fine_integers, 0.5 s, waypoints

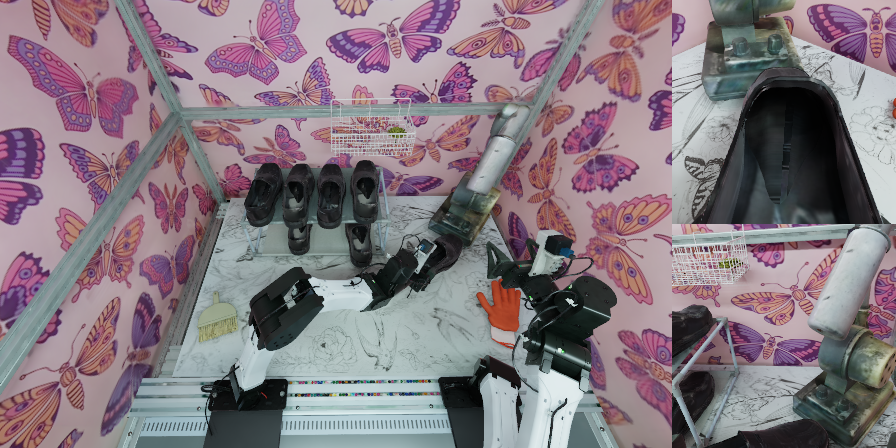R 233 -326 351, 99 10 -4, 9 -99 -3, 92. L 312 -191 159, 61 -71 -35, -76 -65 0, 68. Camera -127 65 868, 64 0 -77, -1 -100 -1
23295,-32572,35096,-21986,-683,-21151,9211,31186,-19087,15856,20381,-9445,14211,6753

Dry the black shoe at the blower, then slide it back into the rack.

23300,-32560,35082,-21983,-682,-21145,9240,33746,-21501,26412,21039,-8628,14333,2632
